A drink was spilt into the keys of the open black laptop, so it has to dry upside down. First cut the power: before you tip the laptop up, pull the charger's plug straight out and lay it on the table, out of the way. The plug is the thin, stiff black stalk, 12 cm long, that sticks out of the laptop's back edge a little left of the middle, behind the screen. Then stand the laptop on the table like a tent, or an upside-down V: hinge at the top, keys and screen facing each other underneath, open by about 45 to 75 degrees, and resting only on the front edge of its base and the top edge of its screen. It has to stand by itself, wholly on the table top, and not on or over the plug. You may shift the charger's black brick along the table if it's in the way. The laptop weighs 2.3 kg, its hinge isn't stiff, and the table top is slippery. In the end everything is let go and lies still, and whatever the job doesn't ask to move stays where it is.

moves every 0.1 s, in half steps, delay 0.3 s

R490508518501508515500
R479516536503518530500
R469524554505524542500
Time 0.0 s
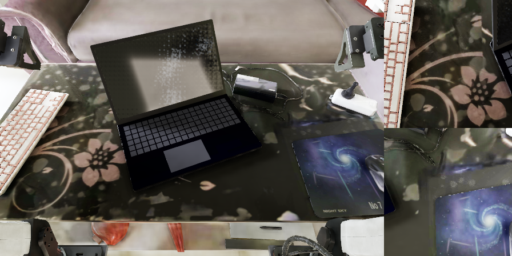C552 R577574337502590543600498499094 L415571340501588547600501497094

R465528564505528548500
R461526569506530553500
R459522571506530555500
R457520570503530556500
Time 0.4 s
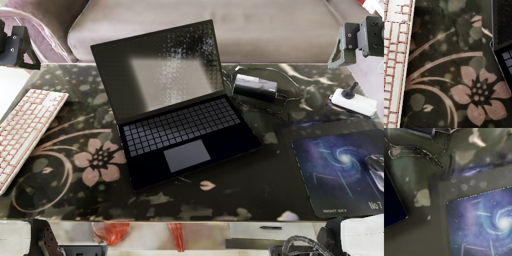C552 R574578342494590543599512490094 L415571340501588547600501497094

R455520570503528556500
R453520569499528557500
R453520569499526557500
R451518571497526559500
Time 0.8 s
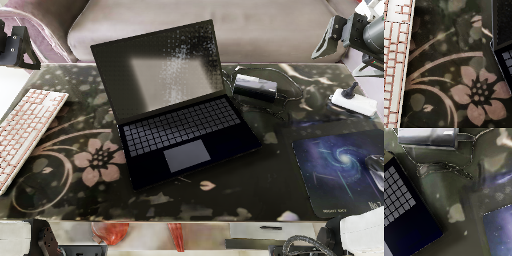C552 R570582352479587545590534475094 L415571340501588547600501497094

R451520569495524558500
R449518568493522558500
R449518568490520559500
R447518568488520559500
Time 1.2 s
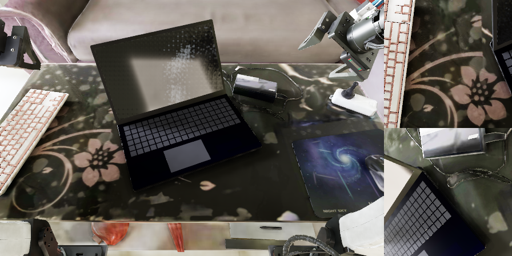C552 R565586361465581546575554461094 L415571340501588547600501497094

R448518566486518558500
R445514567485516558500
R443512569484514560500
R440508574484514560500
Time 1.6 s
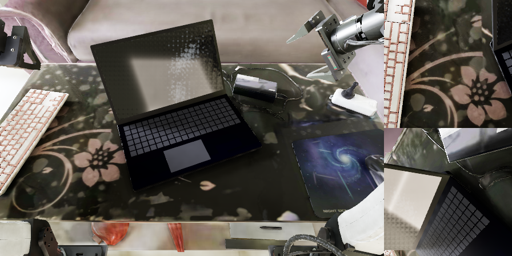C552 R560591371451574546553567449094 L415571340501588547600501497094

R439498578488512559500
R438490580488510559500
R440488581486508558500
R441490579483506558500
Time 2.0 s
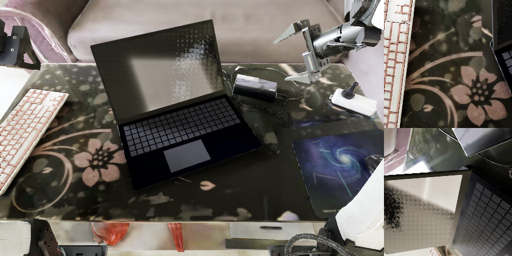C552 R554598379438566542533571437094 L415571340501588547600501497094

R439492576481504557500
R440494574477500556500
R440494572475498556500
R441494570471494555500
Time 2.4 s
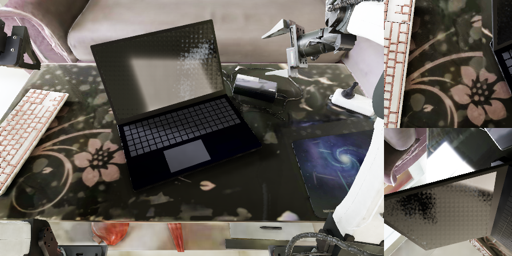C552 R546602391425552540508568427094 L415571340501588547600501497094

R440496564469492554500
R454490541478492542500
R455492533477490538500
R460488530477490536500
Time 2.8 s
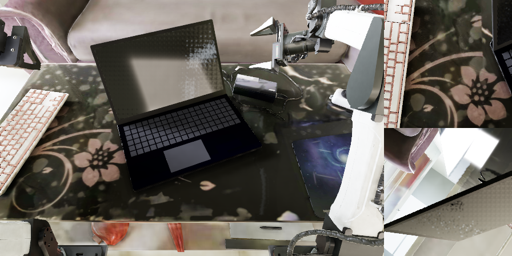C552 R539606404415539535492557418094 L415571340501588547600501497094

R463490537478488534500
R469498519482490527500
R470500514482490525500
R472498508480490522500
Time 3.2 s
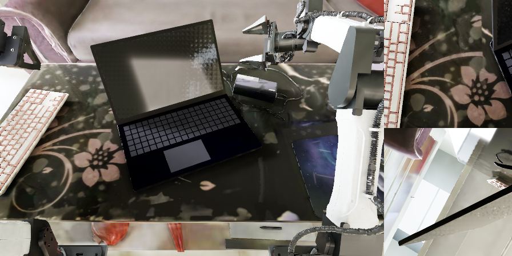C552 R535606410409529530486547413094 L415571340501588547600501497094

R472496514485488521500
R475500513488488518500
R474504504484488517500
R476506498479490518500
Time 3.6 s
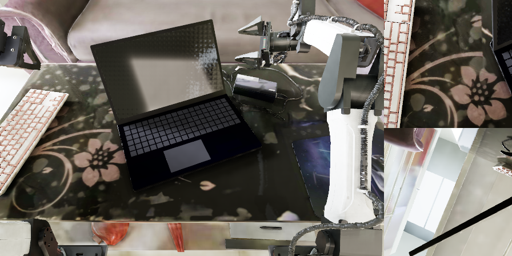C552 R532607414407524527484540410094 L415571340501588547600501497094

R476508498478490517500
R478508497480490516500
R481504495487490513500
R484504488485492511500
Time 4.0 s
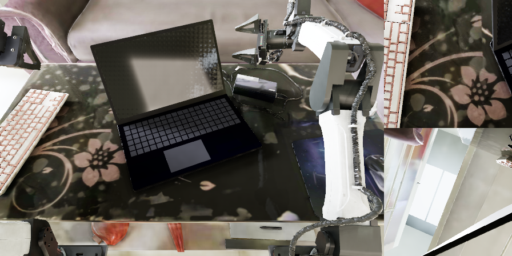C552 R530607416405521525484536408094 L415571340501588547600501497094

R485504486488492509500
R487504487488492509500
R487504487490492508500
R488504489490494506500
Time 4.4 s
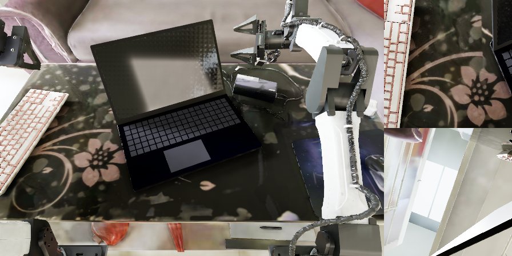C552 R530608417405519524484534407094 L415571340501588547600501497094

R492506492493496504500
R497502495
hold
hold
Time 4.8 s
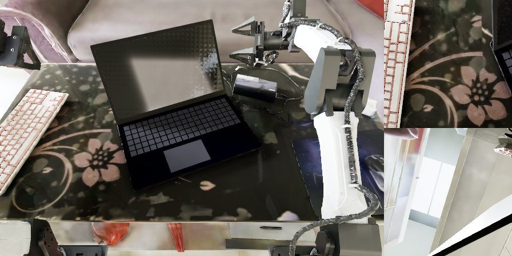C552 R528608416404517520486530406094 L415571340501588547600501497094

R501504502
R501504502
R501504502
hold
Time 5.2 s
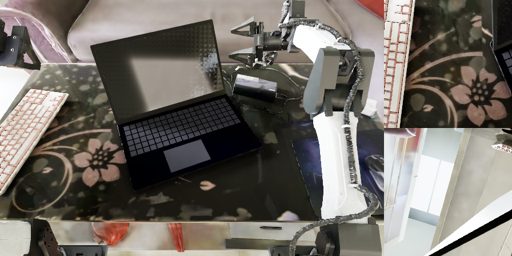C552 R528608416403516519486529405094 L415571340501588547600501497094

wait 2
R479504503502496500500 L528500513502494500460
R456506504502492500500 L554502525504490501460
R452504503502492500500 L555502529504488501462
R441498490502488500500 L551504536506480501482
R439490482500488500500 L547504544506472501490
R452486485502492499500 L540500540508474502500
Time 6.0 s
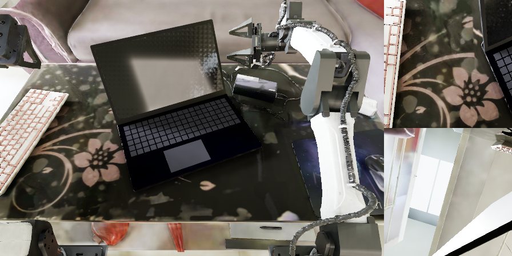C552 R524610416403516517488529405094 L424571341503588547600500494047

R458488476502492499500 L545496543510474502500
R462486469504490499500 L547488546514470503500
R472480471507492497500 L540482542516472504500
R500500500500500500500 L500500500500500500500
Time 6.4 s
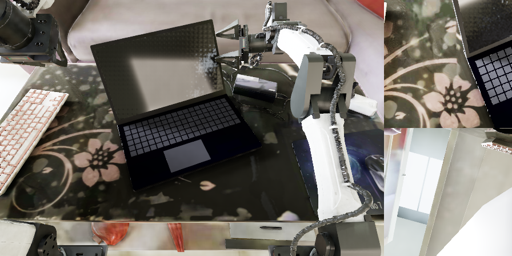C552 R515611414402516511494528404094 L433574345500589545600500500038

R500500500500500500500 L500500500500500500500
L497498497
L512496494
L507496496
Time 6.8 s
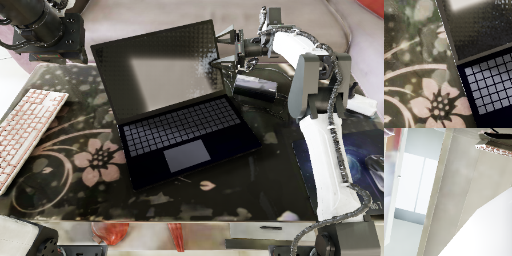C552 R514613413402516510495527404094 L437576349496589545600501506038

L501496496
L501496496
R499490494 L514496503502498500500
R497482487502500500500 L527496508504494501500
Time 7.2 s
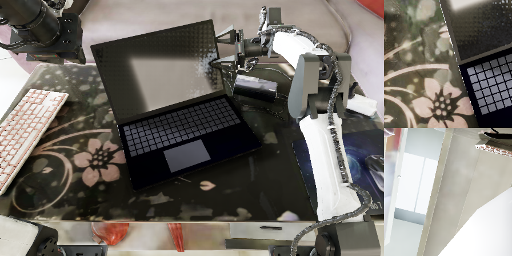C552 R514613413402516510495527404094 L439576348497589545600501504038

R493472476506498499495 L539494519506490501500
R490452465513496497495 L540494530508484502500
R492426453524494495485 L540488538510478502500
R497410444532490495487 L542486539512476503500
R507414426532490493478 L544484541514474503500
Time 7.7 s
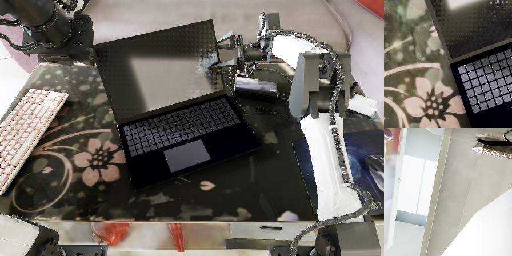C552 R514617411402517509495523403092 L444576349498590544600501503038

R516430413530490493484 L544486541514474503500
R521444392530486497479 L544488541514472503500
R516452378529480499486 L544488539513472505500
R502462396520482503492 L524490528511476505500
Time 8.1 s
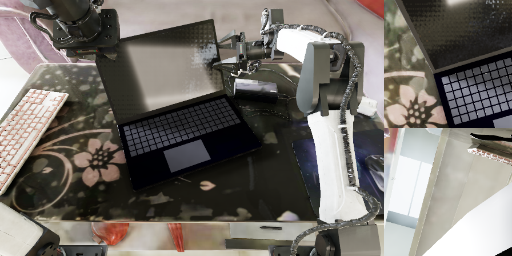C552 R515612406403521510497533406069 L454576354495588547600501509038

R498482393518480502489 L527492527509476506500
R499494387518480502489 L531492528508474508500
R500508377520480501485 L547496538510472509500
R499522372518480500490 L555510535508472510500
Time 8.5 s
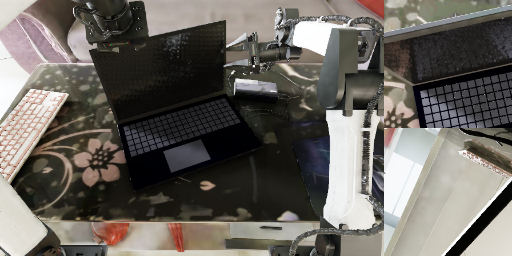C552 R522608395403523512501550413049 L464575360492586551598499518038

R495534380521482497487 L538540531506472512500
R489544389522482495491 L520558527504474511500
R480538407516484493494 L500550516504478511500
R480538419520484492492 L493560521506484508500
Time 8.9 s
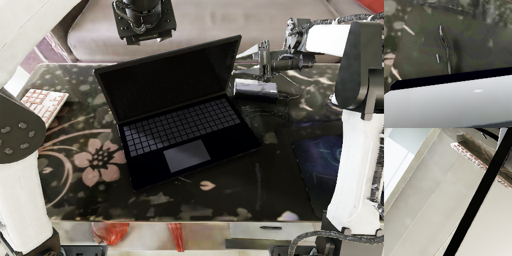C552 R527608383403520511504563422033 L477576367487583554596497526038

R483534424527484490493 L497574524507490506500
R488528429529486490500 L495572521507492504500
R491518442527488490495 L496550526515494497500
R494508455527490490495 L499536531520494492500
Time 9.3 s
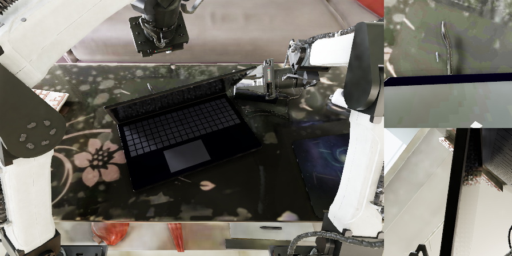C552 R528616373402519509507568427023 L478590367479585549594505532038

R497504460525492491500 L498536528520494492500
R497500467518494492491 L500540529520496494500
R496494472512496493492 L498538528518496494500
R497490479510496494500 L496530528517496496500
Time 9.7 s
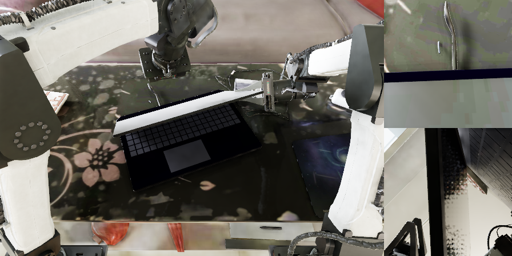C552 R527620368402520507511575435019 L478604368478585548594506532038

R496488481510498494500 L493516529517496496500
R496486481508498494490 L492510527515496497500
R496486481508498494490 L488508524513494499500
R496486483500498498491 L487508522512496501500
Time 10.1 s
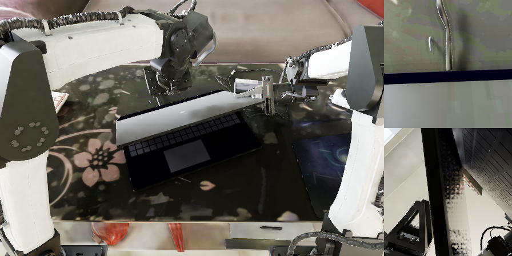C552 R527621367402521507511576437011 L479615369479584550594504533038

R497484485491500504493 L486508517510496502500
R497484485486500507494 L484510515507496504500
R497484485486500507494 L484508517507496504500
R495484485486500507494 L484512515507496504500
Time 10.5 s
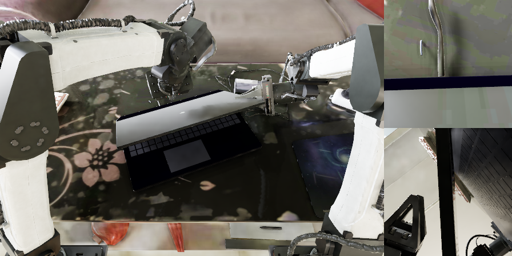C552 R527621366404526508517581444007 L480617370481584552594501533038

R497484485486500507494 L482516514505496505500
R497484485486500507494 L483512512505496505500
R495484485486500507494 L483506512505496505500
R497484485486500507494 L481508510504496507500
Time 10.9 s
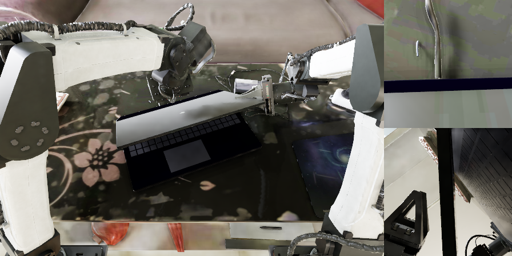C552 R527621366404526508517582445007 L480619371482583553594500533038

R497484485484502509494 L481506510503496507500
R497484485484502509494 L481506510503496507500
R495484485484502509494 L481504510503496507500
R497484485484502509494 L482504508503496507500
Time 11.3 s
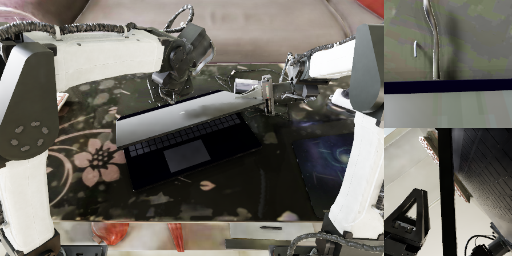C552 R527621366404526508518582445007 L480620371482583553594499533038

R497484485484500509494 L487506505503498507500
R495484485484500509494 L493506503
R497484485484500509494 L498504500
R497484485482502508494
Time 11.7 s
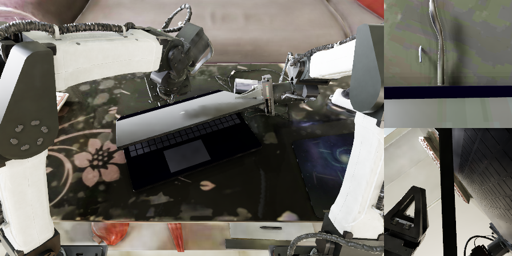C552 R527621366404526508518582446007 L478620373480582554594500535038

R497484485484502509494
R495484485482502508494 L502504499
R495484485482502508494 L502504499
R497484485482500508494
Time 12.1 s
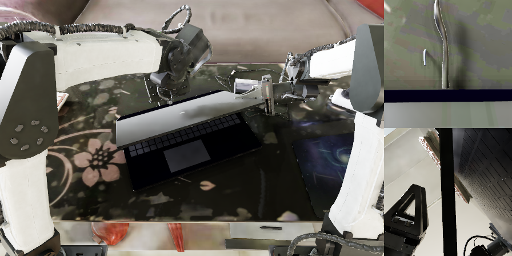C552 R527621366404526508518582446007 L478620373479581555594501535038

R497484485482502508494
R495484485482500508494
R495484485482500508494
R497484485482502508494 L494522517498500500485
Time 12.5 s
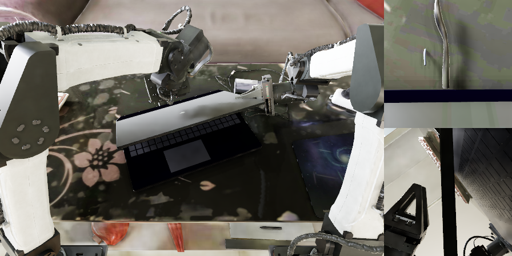C552 R527621366404526508518582446007 L478620373479581554594501535038

R497484485482502508494 L486546534498500500485
R497484485482502508494 L477564546499500498492
R495484485482500508494 L473574553
R495484485482500508494 L482566553499500494500
R497484485482502508494 L494554552500502492500
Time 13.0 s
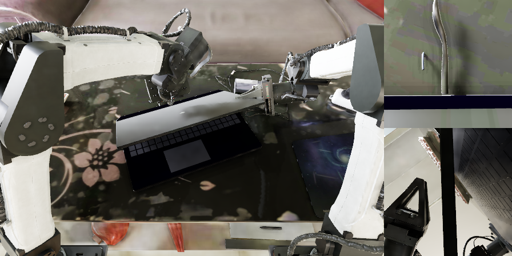C552 R527621366404526508518582446007 L475626376477581554593503536024

R497484485482502508494 L503540542500504490500
R497484485482502508494 L506530536500504490500
R497484485482502508494 L509520533503504488500
R497484485482502508494 L509518531502504490500
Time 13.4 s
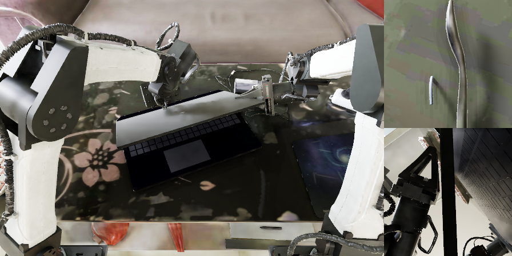C552 R527621366404526508518582446007 L470637383474582552593506537024

R497484485482502508494 L510516527502504490500
R497484485482502508494 L512510521502504490500
R495484485482500508494 L512506521502504490500
R497484485482502508494 L510506521500502490500
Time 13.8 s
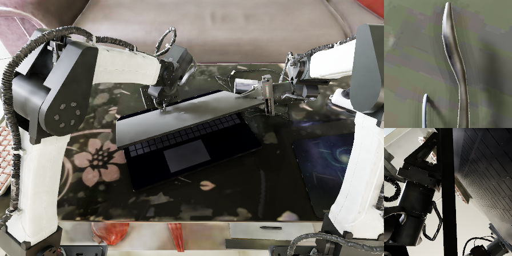C552 R527621366404526508518582446007 L469642386475581552593505537024

R497484485482502508494 L508510520500502490500
R495484485482502508494 L508510518500502492500
R497484485482502508494 L510504519500502490495
R497484485482502508494 L510506517500502492495
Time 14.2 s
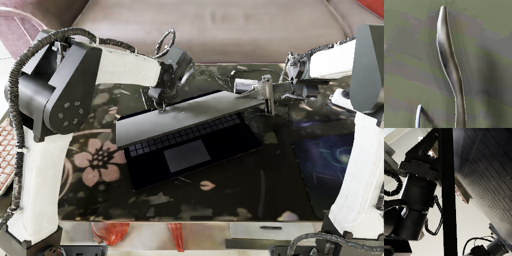C552 R527621366404526508518582446007 L469644387475581553593505537024

R495484485481500510494 L509506514498502491478
R497484485481502510494 L509504512498502491480
R497484485482502508494 L506504510497502493492
R495484485481502510494 L506504508497502493493
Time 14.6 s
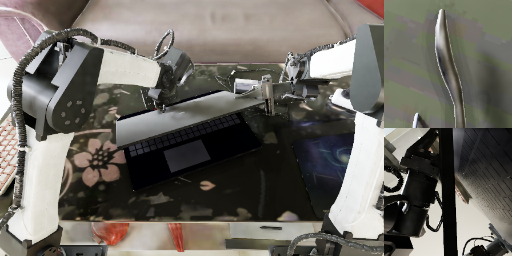C552 R527621366404526508518582446007 L469644389476581554593503536008

R497484485481502510494 L506504508497500493493
R497484485481502510494 L506504508497500493493
R497484485482502508494 L506504508497500493493
R495484485481502510494 L506504508497500493493
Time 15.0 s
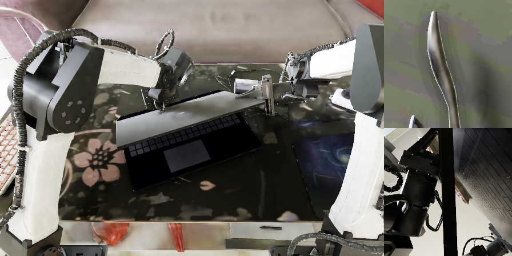C552 R527621366404527508518582446007 L469644389476581554593504535008

R495484485481500510494 L506504508498500491493
R495484487481500510494 L504504507498500491493
R497484487481500510494 L504504507500500492493
R495484487481500510494 L504504507499500494493
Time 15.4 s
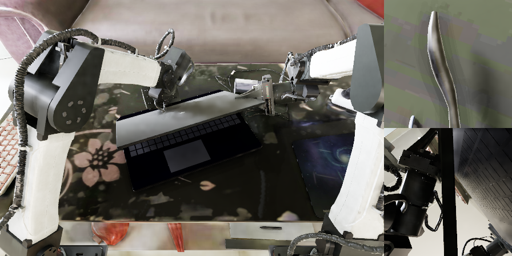C552 R527621366404527508518582446007 L469644389476581554593504535008

R495484487481500510494 L504504507500500492493
R495484487481500510494 L503502515500500492493
R495484487481500510494 L501498521500500492493
R497484487481500510494 L497498530499500494493
R497484487481502510494 L493498539501500494493
R497484487481502510494 L491498547504498493493
R495486487481502510494 L487496557506498493493
R495484487481500510494 L470468540505498495493
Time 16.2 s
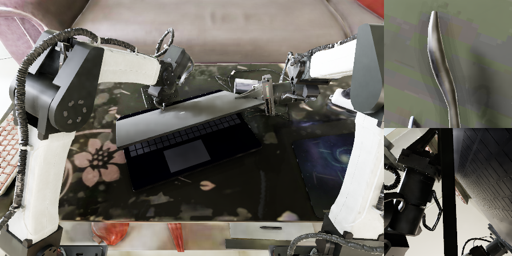C552 R528621366404527508519582447007 L470644389477583551594505534008

R495484487481500510494 L462440512
R495484487483500510494 L449434500500506500493
R494486488483502510494 L435428497502510500493
R494486488483500510494 L433430495502510499493
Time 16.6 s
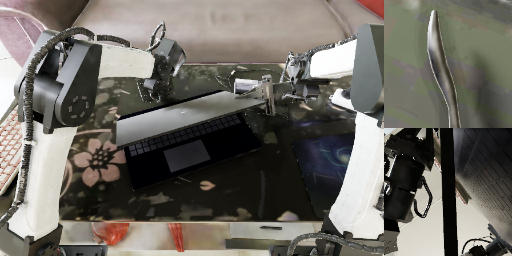C552 R528621366404527508519582446007 L464644397478582552593501538008

R495486487483500510494 L433436505504512499493
R494486488483500510494 L438442520507516497493
R494486488483500510494 L451450524509518498493
R495486487483502510494 L446450529511520496493
